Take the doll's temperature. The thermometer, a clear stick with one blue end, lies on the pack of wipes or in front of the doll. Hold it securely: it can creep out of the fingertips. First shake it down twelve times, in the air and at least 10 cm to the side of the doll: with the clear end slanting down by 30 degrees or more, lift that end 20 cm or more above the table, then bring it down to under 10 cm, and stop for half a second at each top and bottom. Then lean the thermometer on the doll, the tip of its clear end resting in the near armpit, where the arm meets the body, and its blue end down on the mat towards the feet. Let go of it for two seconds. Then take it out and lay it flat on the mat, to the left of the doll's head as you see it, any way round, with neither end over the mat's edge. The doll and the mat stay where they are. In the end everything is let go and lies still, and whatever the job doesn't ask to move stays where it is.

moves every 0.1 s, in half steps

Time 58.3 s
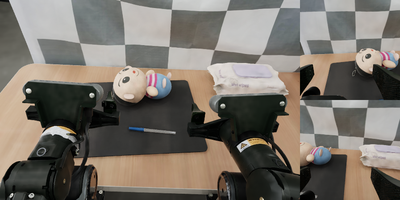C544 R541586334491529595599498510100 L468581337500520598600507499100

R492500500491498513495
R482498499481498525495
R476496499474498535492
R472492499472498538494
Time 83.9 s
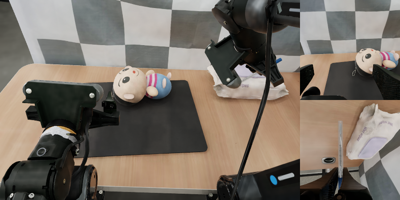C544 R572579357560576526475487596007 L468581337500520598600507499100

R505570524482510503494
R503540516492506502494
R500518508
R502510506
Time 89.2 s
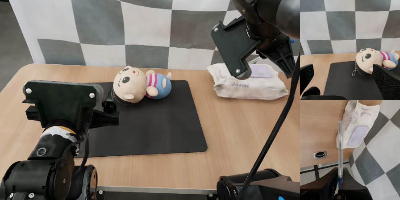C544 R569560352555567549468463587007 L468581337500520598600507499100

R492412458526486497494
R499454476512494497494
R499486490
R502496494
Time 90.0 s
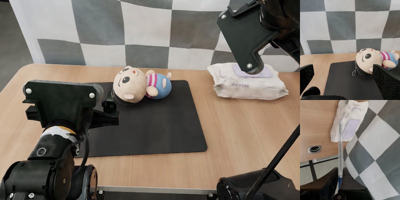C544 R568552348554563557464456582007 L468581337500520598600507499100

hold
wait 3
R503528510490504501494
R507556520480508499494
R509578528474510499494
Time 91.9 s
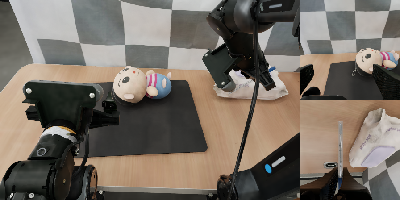C544 R572585359560577520477493597007 L468581337500520598600507499100

R500508504
R500508504
R500508504
R500506502
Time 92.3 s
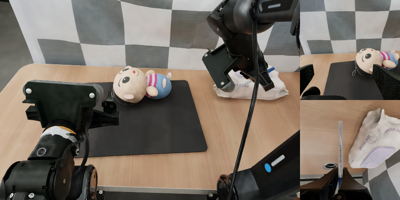C544 R572586359560578520478492597007 L468581337500520598600507499100

hold
R495456484514494501494
R490410466528488501494
R486376455540482500494
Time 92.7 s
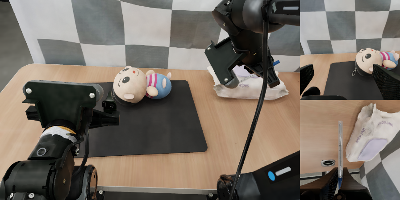C544 R572577358558575531475480595007 L468581337500520598600507499100

R483368447542480498494
R485370441540480498494
R485372441538482498494
R490414460524488497494
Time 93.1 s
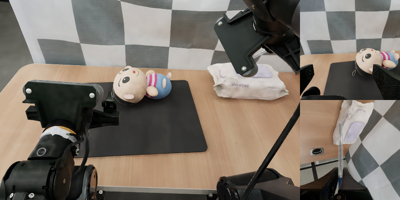C544 R569555350554564554465459584007 L468581337500520598600507499100

R495456476510494497494
R499488488
R502496492
R502496492
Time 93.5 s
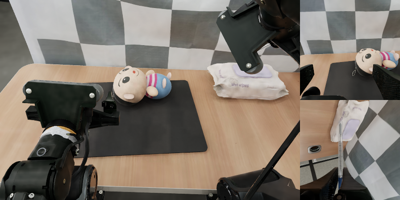C544 R569552348554563556464457583007 L468581337500520598600507499100

R500496492
R500496494
hold
hold
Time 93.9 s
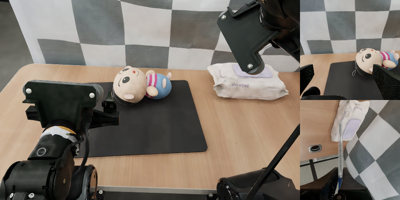C544 R569552348554563556463457583007 L468581337500520598600507499100

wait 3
R505528510492504500494
R507558520482508501494
R509580528476510501494
R505572528480508503494
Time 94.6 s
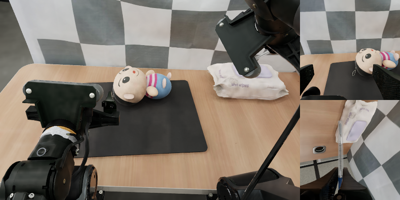C544 R570558349557566549466465587007 L468581337500520598600507499100

R503574528480508503494
R504582530476510503494
R506590532474512505494
R503574526480510505494
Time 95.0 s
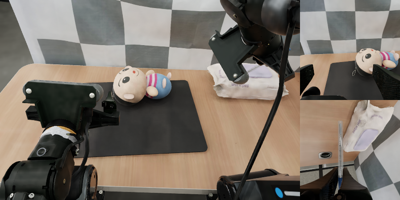C544 R571570354559572536471478593007 L468581337500520598600507499100

R503574524480510505494
R505582526478512505494
R508592530474512503494
R503572524480510505494
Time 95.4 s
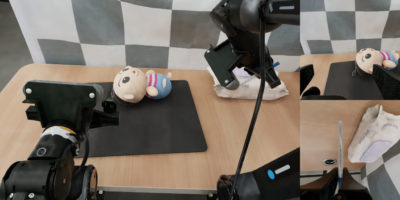C544 R572582358561576522476491597007 L468581337500520598600507499100

R501542516490506505494
R498520508498504504494
R498512504
R498512502
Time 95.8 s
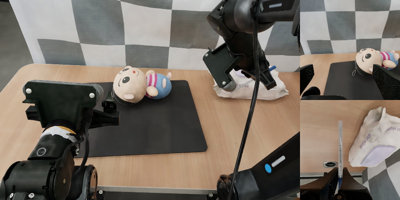C544 R573585359561577520477494597007 L468581337500520598600507499100

R498510502
R498512502
R498510502
R498508500
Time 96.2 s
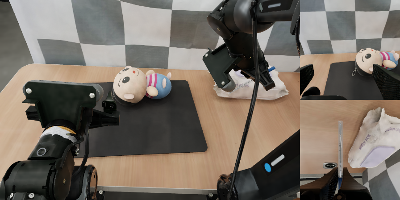C544 R573585359560578520478493597007 L468581337500520598600507499100

R493460482514496501494
R490412466530488500494
R486376455540482500494
R483366451542480498494
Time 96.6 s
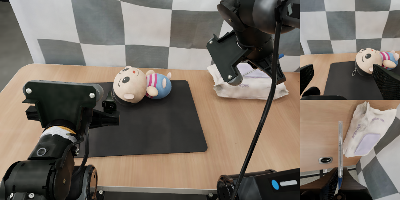C544 R571571356557573537472474593007 L468581337500520598600507499100

R485366445540480496494
R487366443540482496494
R492408460526488497494
R499454476512494497494
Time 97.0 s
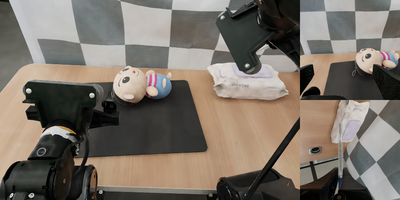C544 R568553349553564556465457583007 L468581337500520598600507499100

R501486490
R502494494
R502494494
R502494494
R504494494
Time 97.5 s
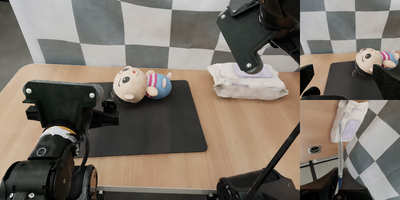C544 R568552348553563556464457583007 L468581337500520598600507499100

R504496496
R502496498
hold
hold
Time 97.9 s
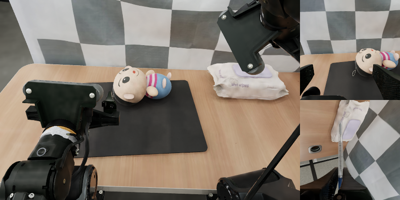C544 R568552348554563556464457583007 L468581337500520598600507499100

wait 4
R503528510492504500494
R507558520482508501494
R509580528474510501494
R505572526478508501494
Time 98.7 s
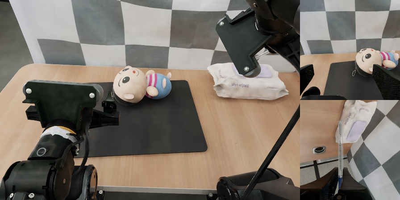C544 R570558350556567549467465587007 L468581337500520598600507499100

R503574528480508503494
R504582530476510503494
R508590532474512503494
R505574526480508503494
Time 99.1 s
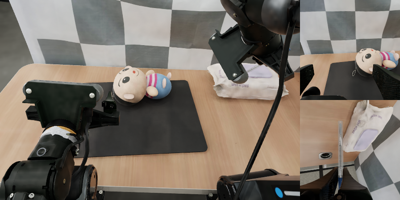C544 R571570354559573536471477593007 L468581337500520598600507499100

R505576524480508503494
R505582526476510503494
R508592530472512503494
R505570524480510503494
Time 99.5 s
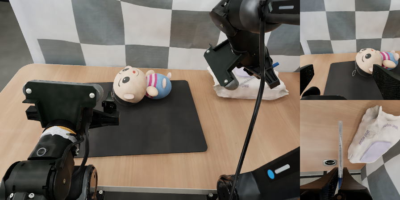C544 R572582358560577522476491597007 L468581337500520598600507499100

R503540514492506502494
R500518508
R500510504
R500510504
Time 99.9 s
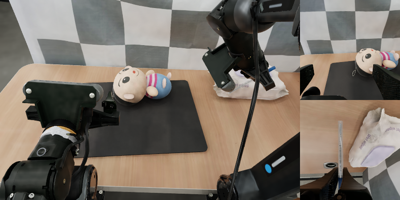C544 R572585359560577520478493597007 L468581337500520598600507499100

R500510504
R500510504
R502508502
R502506500
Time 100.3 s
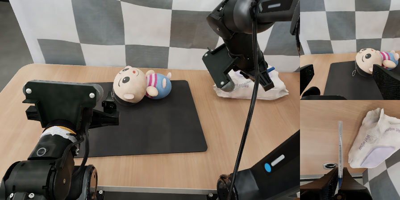C544 R572586359560578520478492597007 L468581337500520598600507499100

R495458482514494501494
R490412466528488501494
R486376455540482500494
R483366449542480498494
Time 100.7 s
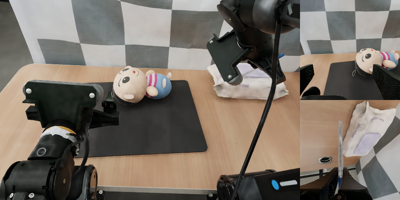C544 R571571356557573538472474592007 L468581337500520598600507499100

R483368443540480498494
R485370441538482498494
R490412460524488497494
R497456476512494497494
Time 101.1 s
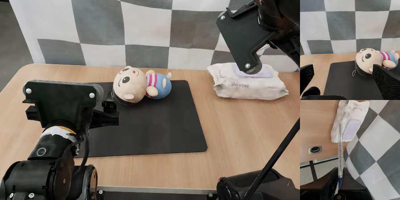C544 R569552349554563556465457583007 L468581337500520598600507499100

R499488488
R500496492
R500498492
R502498492
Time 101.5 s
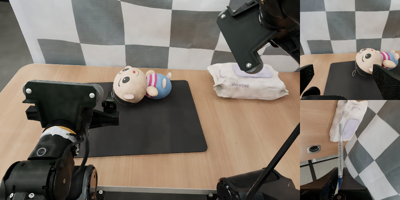C544 R568551348554562557464456582007 L468581337500520598600507499100

R502498494
R502500496
hold
hold
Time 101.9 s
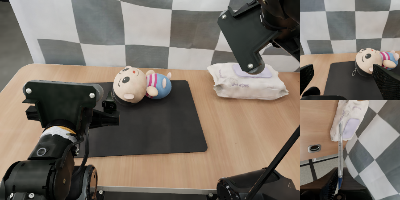C544 R569551348554562557463456582007 L468581337500520598600507499100

hold
hold
R503530510490504501494
R505558520480508501494
R507578528474510501494
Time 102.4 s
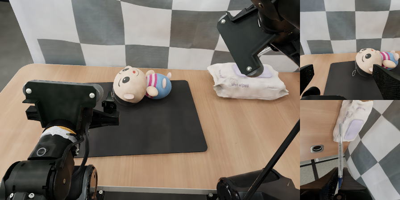C544 R570555348556565552465462586007 L468581337500520598600507499100

R505566526480508503494
R504566530482508505494
R502576534480510505494
R502584536478512505494
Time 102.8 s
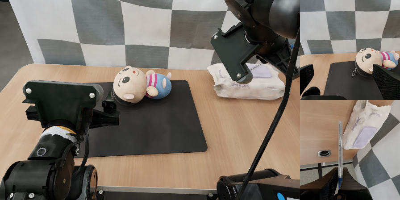C544 R571568352559571539469475592007 L468581337500520598600507499100

R501568528482510505494
R503568528482510505494
R504574530480510505494
R506584536476512505494
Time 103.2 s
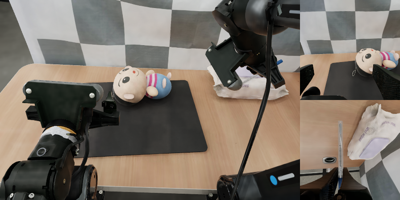C544 R572580356560576525474489596007 L468581337500520598600507499100

R502564530484510505494
R499536522494508504494
R497514514500504506494
R499506510504504504494
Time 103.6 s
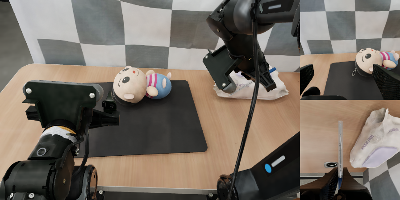C544 R573585358561577519477494597007 L468581337500520598600507499100

R498504508504502504494
R496504508
R496504508
R498504506
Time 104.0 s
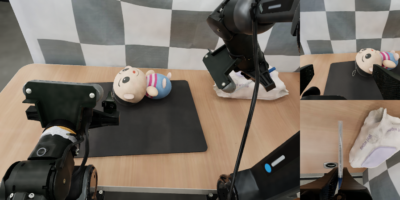C544 R573586359560577519477493597007 L468581337500520598600507499100

R498504504
R493456486516496503494
R488410469530488500494
R486376455540482500494
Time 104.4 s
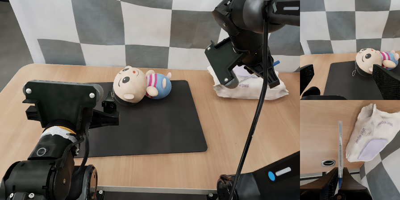C544 R572577357558575531475480595007 L468581337500520598600507499100

R483368449542480498494
R485370443538480496494
R487370441538482496494
R492412458524488497494
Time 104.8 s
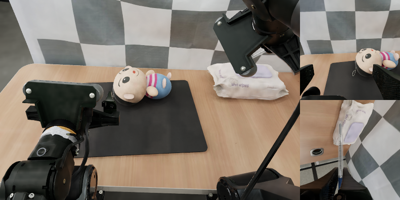C544 R569555350554565554466459584007 L468581337500520598600507499100

R499456476512494497494
R501488490
R502496492
R502496494
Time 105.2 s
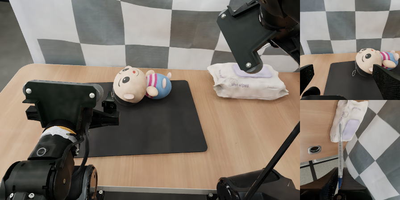C544 R568552348553563557465456582007 L468581337500520598600507499100

R502496494
R502498494
R502498496
R502500496
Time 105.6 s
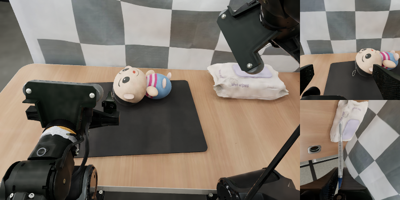C544 R568551348553563557464456582007 L468581337500520598600507499100

hold
hold
hold
hold
R505530510490504501494
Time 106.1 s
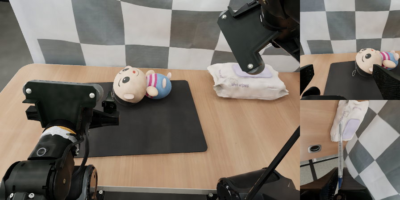C544 R569552347554562557464457582007 L468581337500520598600507499100

R507558520480508501494
R507576528476510501494
R503566528480508503494
R502566530482508505494
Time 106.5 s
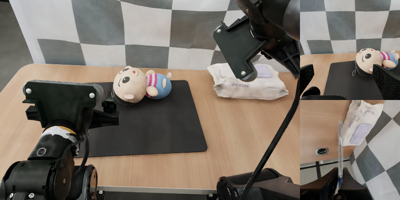C544 R570562350557568545467469589007 L468581337500520598600507499100

R504574534480510505494
R504584536476512505494
R502568530482510505494
R503568528482510505494
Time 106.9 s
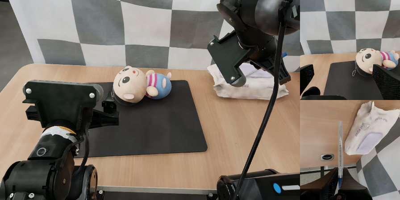C544 R571573354559574532472481594007 L468581337500520598600507499100

R506574530480510505494
R506586534476512505494
R503566528484510505494
R499536520494506504494
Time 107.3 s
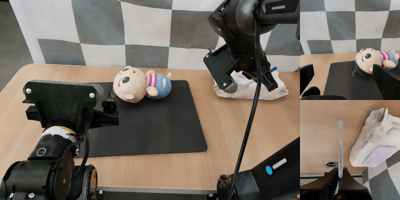C544 R573585358561577520476494597007 L468581337500520598600507499100

R499512514500504504494
R499504510
R499504510
R498504508
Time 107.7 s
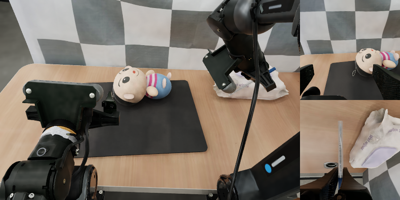C544 R573585358561577519477494597007 L468581337500520598600507499100

R498504508
R498504506
R496504504
R493456486516496501494
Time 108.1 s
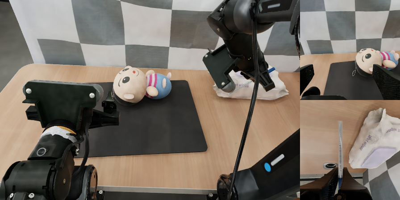C544 R573585359560578520478493597007 L468581337500520598600507499100

R488410469532488500494
R486376455542482500494
R483368449542480498494
R485368445540480496494
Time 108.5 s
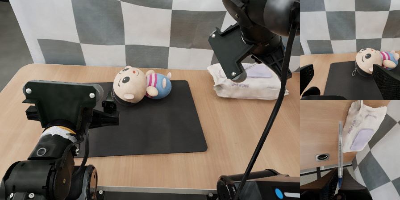C544 R570565354556570544470468590007 L468581337500520598600507499100

R487370441538480496494
R492412458526486497494
R499456476512494497494
R499488490
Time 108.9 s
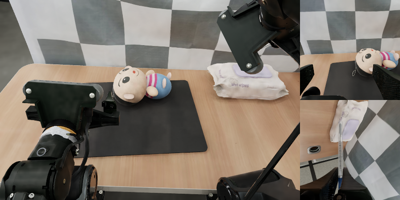C544 R568552348553563557464456582007 L468581337500520598600507499100

R502496492
R502496492
R502496494
R502496494
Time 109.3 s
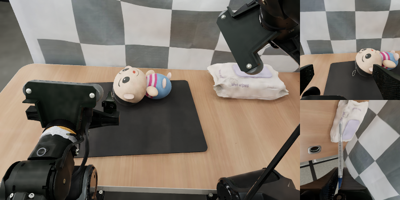C544 R568552348553563557464456582007 L468581337500520598600507499100

R502496496
R502496498
hold
hold
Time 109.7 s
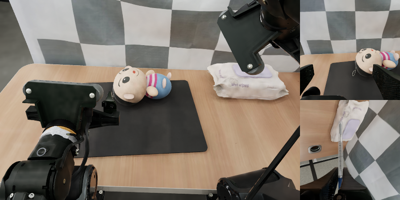C544 R568552347554562557464456582007 L468581337500520598600507499100

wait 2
R505530510490504501494
R507558520480508501494
R509580528474510501494
R503572526478508501494
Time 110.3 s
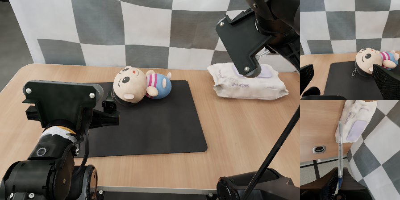C544 R570558350557566549466465587007 L468581337500520598600507499100

R501576528480508503494
R504582530476510505494
R508590532474512503494
R505574524480510503494
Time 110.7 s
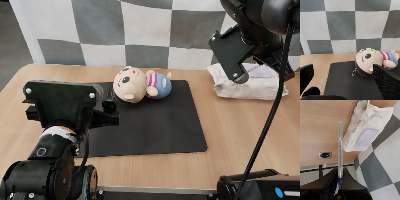C544 R571570354559572536471478593007 L468581337500520598600507499100

R503576524480510505494
R505582526478510505494
R508592530474512503494
R505572524480510505494
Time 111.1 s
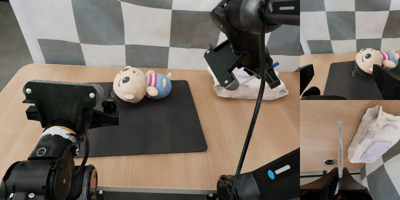C544 R572582358560576523475491597007 L468581337500520598600507499100

R503542516490508505494
R500518508498504504494
R498512504
R498510502
